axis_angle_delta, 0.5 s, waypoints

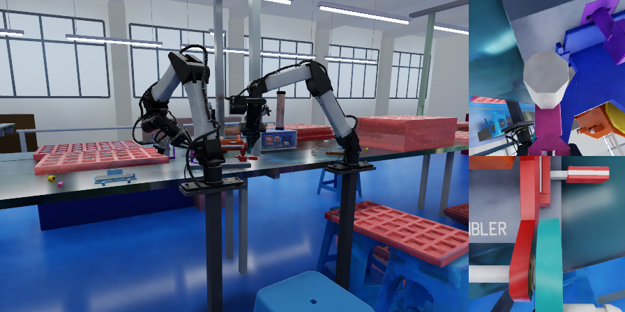R 190 67 109, 36 -9 -93, -28 -96 -2, 10. L 287 294 107, 6 -74 -67, 89 -26 38, 23. Camera -882 649 288, 89 -42 -18, -43 -90 0

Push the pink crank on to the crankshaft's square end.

right rotation: 0.36 0.09 -0.93 0.1; gripper: 0.0
left position: -0.5 -1.3 0.0; rotation: -0.91 -0.35 0.22 0.1; gripper: 0.0
